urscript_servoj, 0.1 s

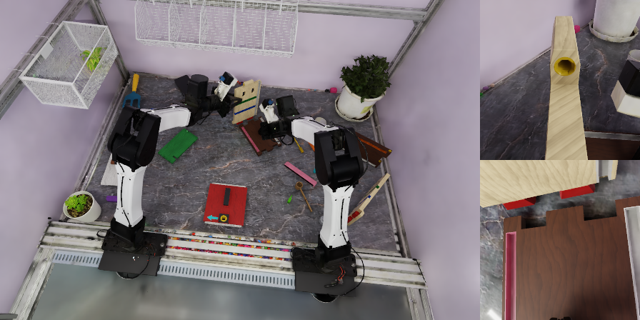R joints 19 123 83 -17 -23 0, 470 -76 37, 36 51 -78, 49 -81 -31, 0. L joints -19 123 83 18 33 11, 530 28 149, 55 -77 -32, -80 -59 4, 12. Camera -160 -30 888, 50 3 -87, 10 -100 2
servoj([0.3394, 2.1509, 1.4544, -0.2974, -0.3981, 0.0064]) # right
rq_move(255) # right
servoj([-0.3233, 2.1485, 1.4454, 0.3099, 0.5786, 0.1967]) # left
rq_move(221) # left

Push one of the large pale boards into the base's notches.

servoj([-0.3362, 2.1660, 1.4390, 0.4307, 0.6034, 0.2031]) # left
rq_move(255) # left
